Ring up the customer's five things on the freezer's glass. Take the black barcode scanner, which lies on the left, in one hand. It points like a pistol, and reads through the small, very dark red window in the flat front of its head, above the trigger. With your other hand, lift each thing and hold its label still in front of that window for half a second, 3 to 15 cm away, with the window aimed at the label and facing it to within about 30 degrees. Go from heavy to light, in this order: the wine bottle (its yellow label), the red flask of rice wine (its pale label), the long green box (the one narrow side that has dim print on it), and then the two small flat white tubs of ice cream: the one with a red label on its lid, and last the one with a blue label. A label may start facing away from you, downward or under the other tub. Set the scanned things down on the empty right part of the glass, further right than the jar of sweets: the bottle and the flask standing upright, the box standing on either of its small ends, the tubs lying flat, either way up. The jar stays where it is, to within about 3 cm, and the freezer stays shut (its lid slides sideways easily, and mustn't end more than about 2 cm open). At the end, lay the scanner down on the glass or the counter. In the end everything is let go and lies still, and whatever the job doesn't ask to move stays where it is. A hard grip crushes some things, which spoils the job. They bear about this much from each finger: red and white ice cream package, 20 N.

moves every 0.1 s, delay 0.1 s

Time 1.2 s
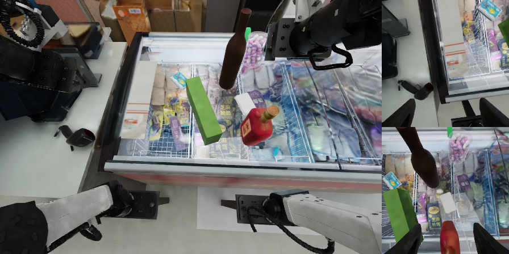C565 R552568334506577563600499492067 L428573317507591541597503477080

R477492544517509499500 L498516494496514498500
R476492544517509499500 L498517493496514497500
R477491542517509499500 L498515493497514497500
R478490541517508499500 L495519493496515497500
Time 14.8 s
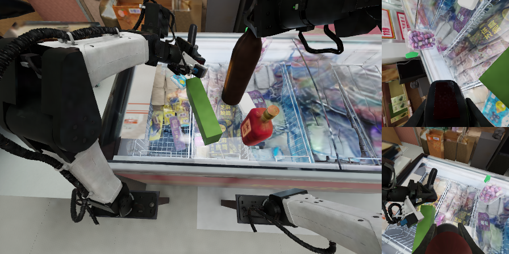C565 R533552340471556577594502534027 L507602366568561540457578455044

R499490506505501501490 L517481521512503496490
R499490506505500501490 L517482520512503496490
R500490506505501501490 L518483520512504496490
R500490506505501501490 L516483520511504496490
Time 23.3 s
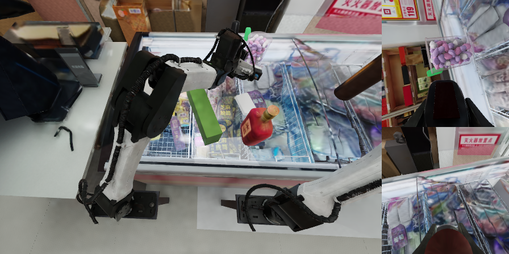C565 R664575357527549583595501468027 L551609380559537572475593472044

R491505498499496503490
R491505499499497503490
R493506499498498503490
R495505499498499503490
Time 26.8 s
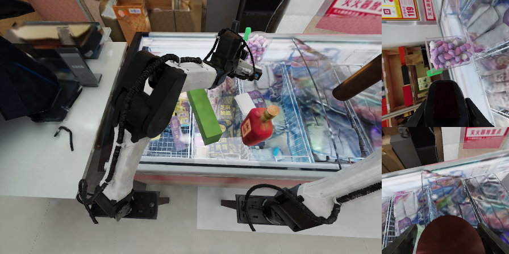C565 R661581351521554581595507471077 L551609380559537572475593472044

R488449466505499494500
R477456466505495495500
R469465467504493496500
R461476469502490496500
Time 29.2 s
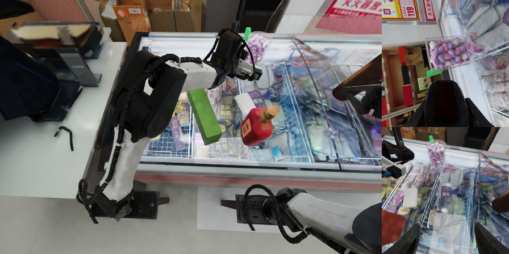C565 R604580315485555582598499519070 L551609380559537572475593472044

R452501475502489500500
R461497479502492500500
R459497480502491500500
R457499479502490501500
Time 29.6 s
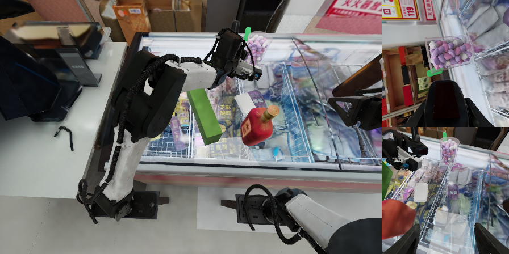C565 R595582309480555581597497526070 L551609380559537572475593472043

R450502476502489501500
R459499480502491502500
R458499480502491502500
R457501480501491502500
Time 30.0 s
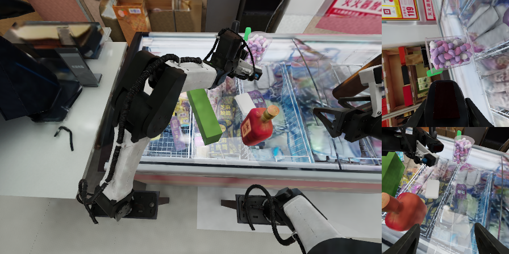C565 R584584304474555579594496533070 L551609380559537572475593472043

R453503478501490502500
R459500480501492502500
R465499482501493503500
R470500484500494503500
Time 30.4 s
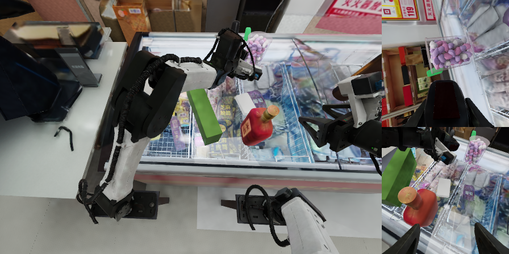C565 R574586299469556577591494540070 L551609380559537572475593472043

R471501485500494503500
R474499487501495503500
R477499488501496503500
R479498489501496503500
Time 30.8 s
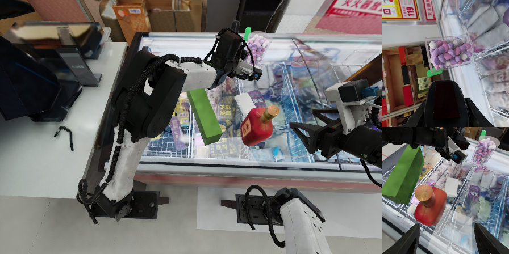C565 R569587297466556576589495544070 L551609380559537572475593472043

R481498490501496503500
R481498490501496503500
R481498490501496503500
R481497491501497503500
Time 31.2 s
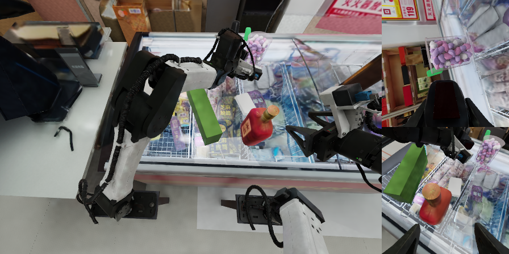C565 R566588295464556575589495546070 L551609380559537572475593472043

R484496492501497503500
R486496493501498504500
R489497494500499504500
R489497495500499504500
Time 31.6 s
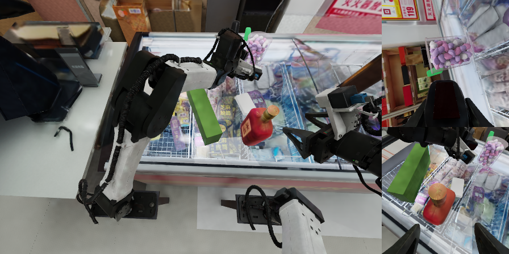C565 R564588294463556574588494548070 L551609380559537572475593472043

R489496495500499504500
R490496495500499504500
R491497495500499503500
R494498497
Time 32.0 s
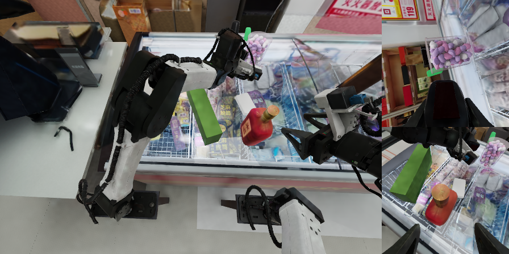C565 R563588294462556574587495549070 L551609380559537572475593472043

R496498498
hold
hold
hold
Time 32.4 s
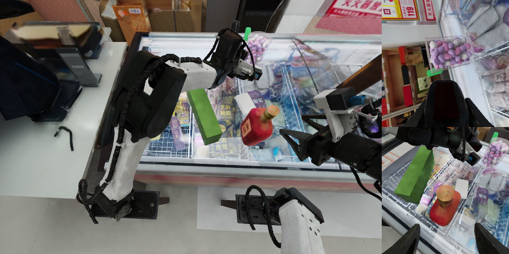C565 R562588293461555574587497549070 L551609380559537572475593472043

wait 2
R500501502
R499502504
R496508511501500500500
R495514517502500499500
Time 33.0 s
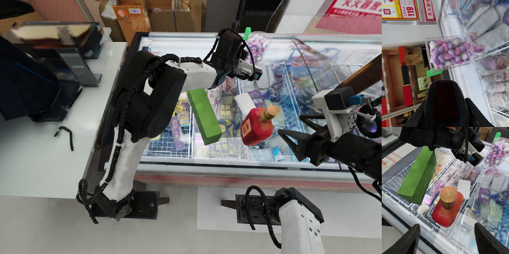C565 R560588293458555573586499550070 L551609380559537572475593472043

R494518528503501497500
R497518536504504495500
R499516542504507494500
R502513545505509494500
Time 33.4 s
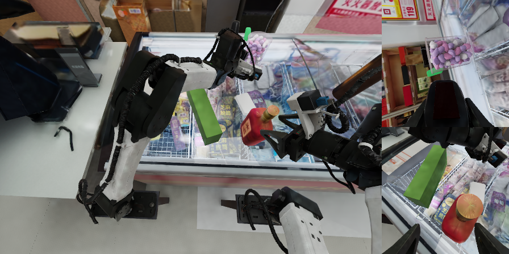C565 R551595297451555567582503557070 L551609380559537572475593472043

R506507542506510495500
R508504537507510496500
R511501530506509496500
R509499524506507496500
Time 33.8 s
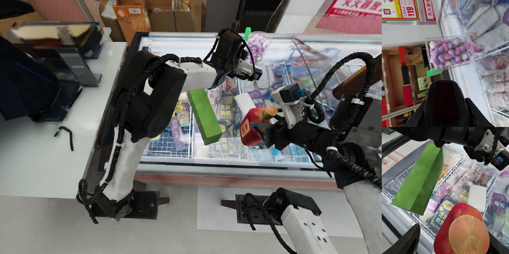C565 R549600304453556569583503555070 L551609380559537572475593472044

R512496520507507495500
R512496517506506495500
R512497515506505495500
R511497514505505495500
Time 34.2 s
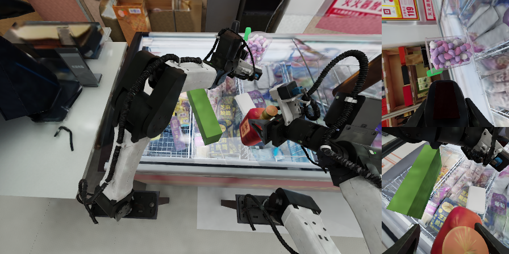C565 R549600307454555570585503553070 L551609380559537572475593472043

R511497513506504495500
R510497512505504495500
R509497511505503495460
R507497509504503496460
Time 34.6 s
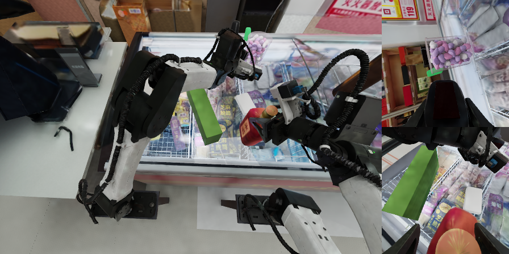C565 R550600308457555572586500552060 L551609380559537572475593472043

R505497506503502497460
R501498503502500499479
R501499502502500499479
R501498502502500499479
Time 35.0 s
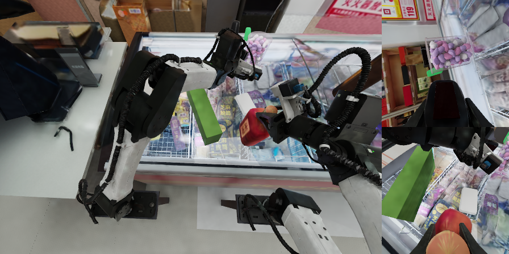C565 R551600309459554573586498550031 L551609380559537572475593472043

R501498502
R501499502
R503492507506500498490
R504485512510500497490
R505475517514500496490
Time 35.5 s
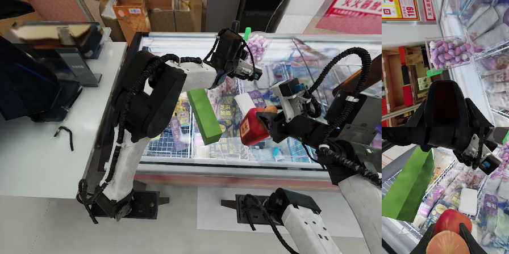C565 R551600310459554574587498550031 L551609380559537572475593472043

R506465520518500494490
R507458517515501494490
R507451515513502495490
R515444519511506495490
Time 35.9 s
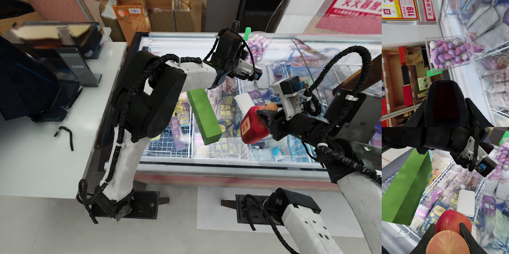C565 R552600311460553575588497548031 L551609380559537572475593472043

R521438523509511496490
R526434531510514498490
R518436527513509499490
R520433533516510500490
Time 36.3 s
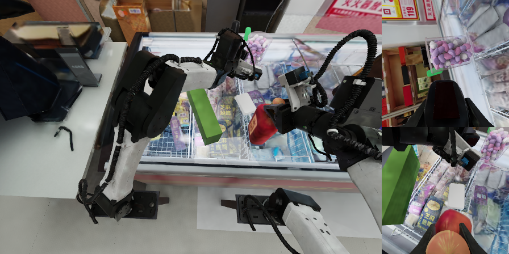C565 R558598315472562573593497538031 L551609380559537572475593472043

R519433532517509500490
R514435529518506500490
R518433535520508500490
R513434531521505499490
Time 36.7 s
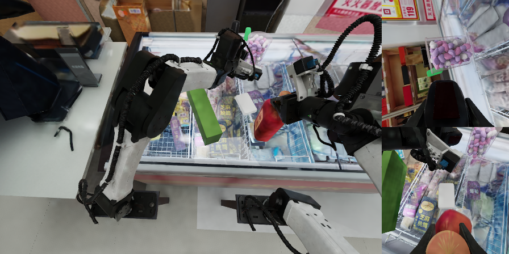C565 R563597319480565573596498528031 L551609380559537572475593472043

R509433529522503499490
R505431525524501498490
R503429524525499498490
R503429524525498498490
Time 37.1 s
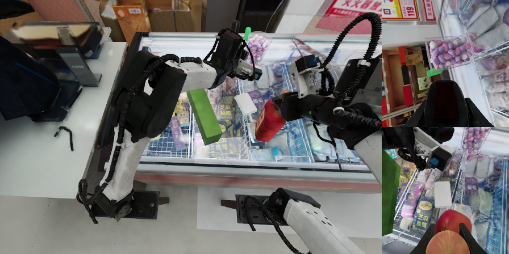C565 R566599320483567572597500523031 L551609380559537572475593472043

R502429524525498498490
R502432523524498497490
R509437531522502498490
R514447535518506499490
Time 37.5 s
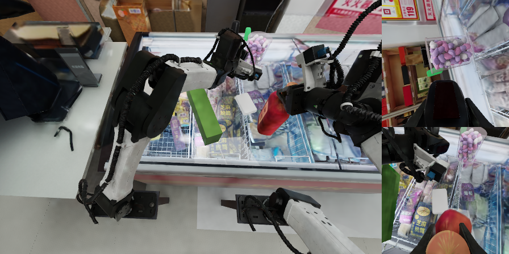C565 R567591323485562577598498521031 L551609380559537572475593472043

R521460542513512500490
R526474547507516501490
R528484545504517500490
R528486545503519500490
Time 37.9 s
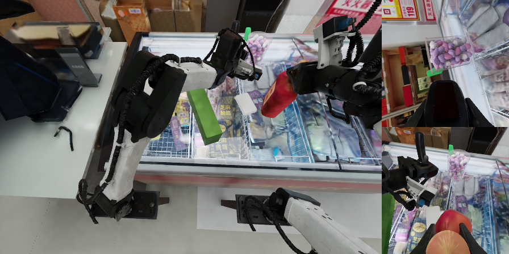C565 R572582333490556583599499512031 L551609380559537572475593472043

R524483544505519499490
R521480543506518499490
R517479535507515498490
R516480530507513498490
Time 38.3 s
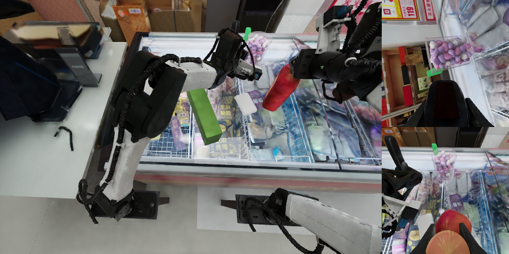C565 R577584343501560580600502498031 L551609380559537572475593472043

R514483527507512497490
R513486527506511497490
R511487525506510497490
R511486523506510497490
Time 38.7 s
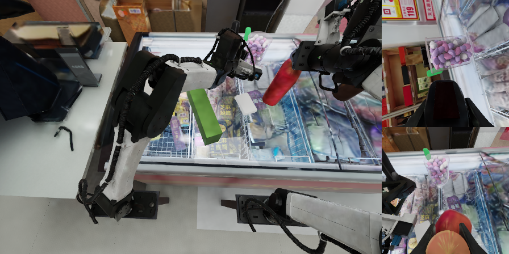C565 R579584348506560579599503490031 L551609380559537572475593472043

R511484521507509496490
R510483520508508496490
R509484519507508496490
R509485520507508496490
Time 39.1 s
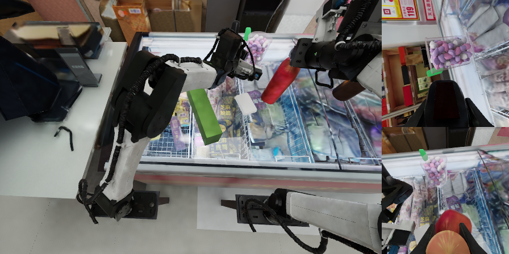C565 R580584351509561578599504486031 L551609380559537572475593472043

R509485519507507495490
R508484516507506495490
R508483514507505495490
R508482513507505495490
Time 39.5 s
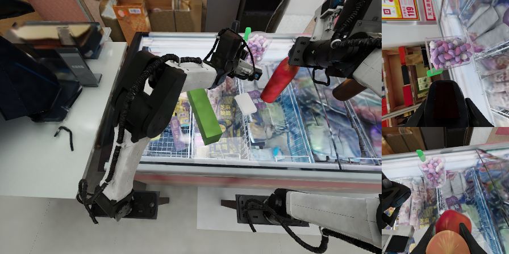C565 R580585353510562578598504483031 L551609380559537572475593472043

R508483513507505495490
R507484512507504495490
R507486511507504496490
R506488508506503497490
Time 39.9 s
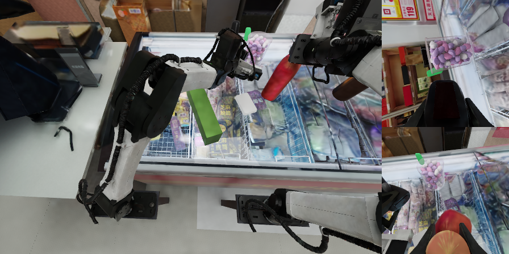C565 R581584354513560579598503482031 L551609380559537572475593472043

R505490505504502498490
R503493503503501498490
R501496502
R500498502
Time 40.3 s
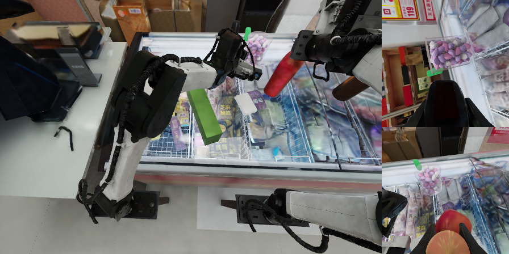C565 R582582356516557580598501479031 L551609380559537572475593472043

R499498502
R499498502
R499498502
R500498502
R500498502
R500498502
R500498502
R500498502
R500498502
R500498502
R500498502
R500498502
R500498502
R500498502
R503498503 L498498498
R505498505 L496495497
R514499514500500500490 L488487490
R524499522499500500490 L480478484499500499490
R533496529497499500490 L471470480
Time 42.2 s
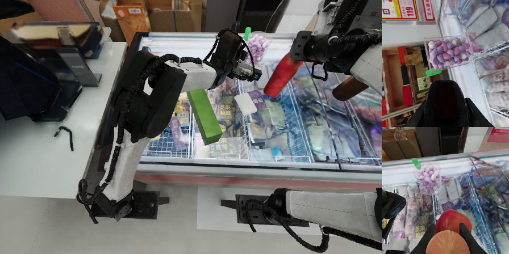C565 R583583358516559579598501479031 L550610379558539571474592471043

R538491530497499500490 L467458482
R536489526496498500490 L466456483501502496490
R532493523496497500490 L461465485500502497490
R529500521494495502490 L457477485499503498490
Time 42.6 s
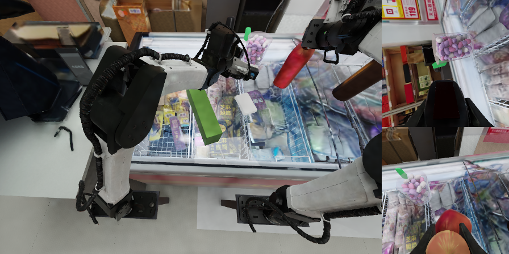C565 R596582369519559578597499477031 L542600373559537572476593472043

R528506520492495503490 L457486482498505498490
R518508510492495503490 L471492485498505499490
R519508508494496503490 L472491485500507498490
R521506509495496503490 L470489484502509496490
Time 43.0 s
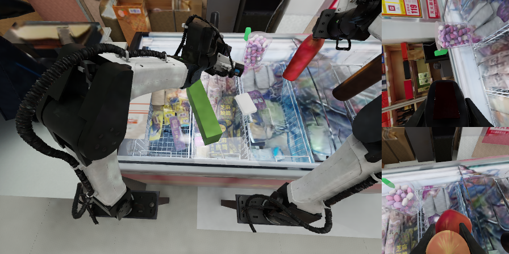C565 R607583378519561577598498478031 L530596371560537571477593470043

R526504516496496503490 L463489481503510495490
R529503517498497503490 L458485485506511493490
R528504512498497503490 L458482485510512491490
R522504506497497503490 L464482483511514491490
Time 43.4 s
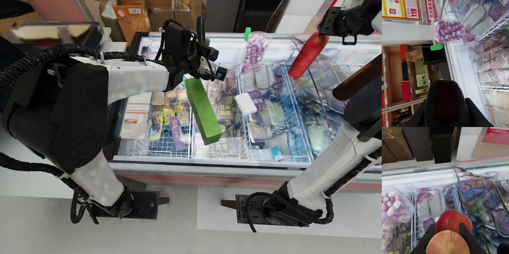C565 R616586385518562577598498478031 L517597368564537567478593470043

R514507502497497504490 L466484481512515491490
R507508499497497504490 L469484481512515491490
R502508497497496504490 L472484480513515491490
R499505496497496504490 L482484482511513492490
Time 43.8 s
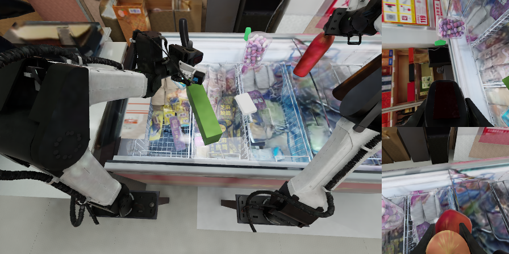C565 R623589388519562576597498477031 L503598366571528564484596476043

R498506496498496504490 L487484482510512493490
R498507494499497504490 L489485483509510494490
R498509493499497503490 L487489483508509495490
R498512493499497503490 L486492484506507496490
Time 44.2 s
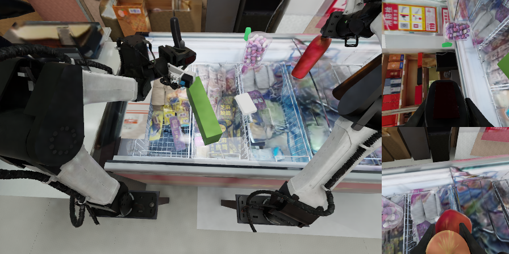C565 R623592389518563575598499478031 L498596364577519560488598484043

R498512493499497503490 L487493486505506496490
R499506493499497503490 L493494487504506497490
R499502495501497502490 L495496487503506498490
R499502495502497502490 L495498488501505498490
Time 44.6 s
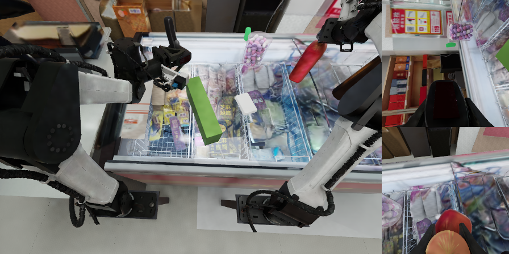C565 R623596388517565574598499479031 L494594363580514559490599489043

R499506495501498502490 L494500488501504498490
R499507493500498503490 L493502489500503498490
R499502493500498503490 L495502489500503498490
R498502492499498503490 L496502490499503498490
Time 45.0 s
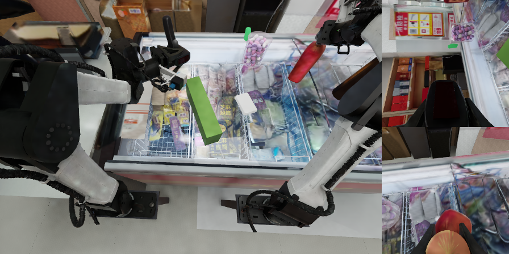C565 R623598389517563575598499479031 L493593363581512558491599491043

R498502491499498503490 L497502491499503499490
R498502491499498503490 L497504491498502499490
R498502491499498503490 L497504491498502499490
R498502490498498503490 L497504491498502499490
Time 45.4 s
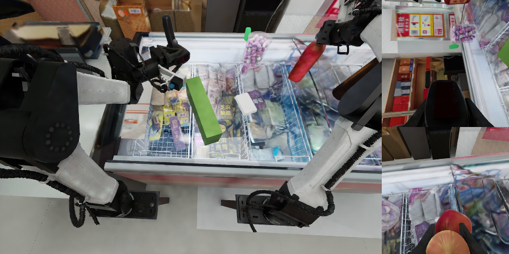C565 R623598390517563576598499479031 L493593362581512557492599492043

R497502490497498503490 L497502493
R496502490497499503490 L499499495
R496503490496499502490 L500496497
R496502491496499502490 L501496498
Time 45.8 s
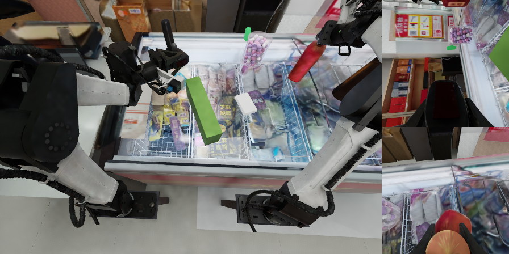C565 R623598389515562577598500480031 L492595361582513556492599490043

R496502493497499502490 L500497499
R497502494497500501490
R497502494497500501490
R498502496
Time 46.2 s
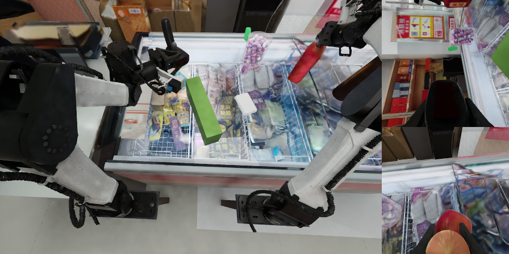C565 R623598388515563577598501481031 L492594360582512555492599490043

R499502497
R499502498
hold
hold
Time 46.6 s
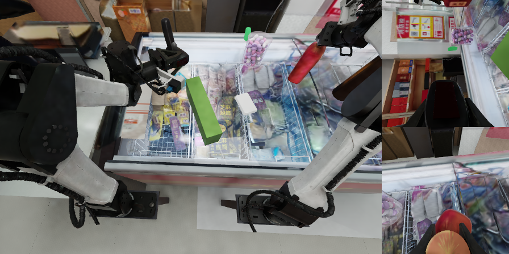C565 R623598387514564576598501481031 L492594360582512555492599490043

hold
hold
R500501500500500501540
R500501500500500501540
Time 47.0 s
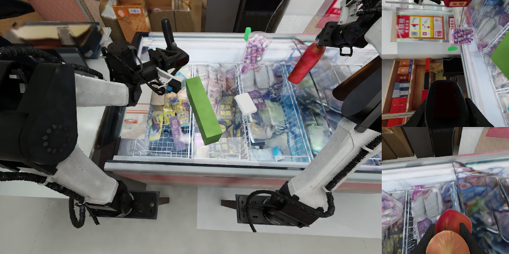C565 R622597387514564576598501481035 L492594360582512555492599490043

R500503501499500501539
R501519502497501502511
R501534502493501503505
R501538501493501504500
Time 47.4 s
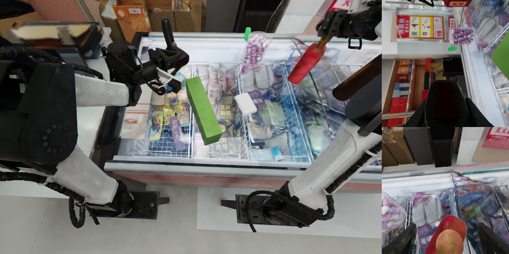C565 R622588387516558580598499481079 L492594360582512555492599490043

R501537501493501503500
R501535501493500503500
R500524499494500503500 L498500500
R500508497496500502500 L496501499
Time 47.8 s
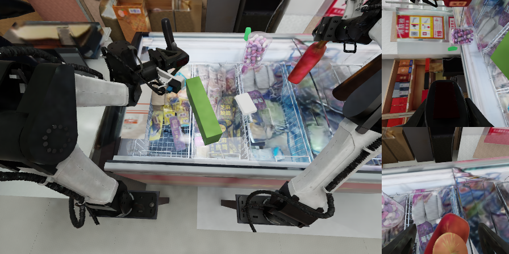C565 R623595388515562577598500481079 L492594360582512555492599490043

R499483494 L488502497501501499490
R498464491 L481502495501502498490
R499465492 L485500495502502498490
R498465490 L481500493502503497490
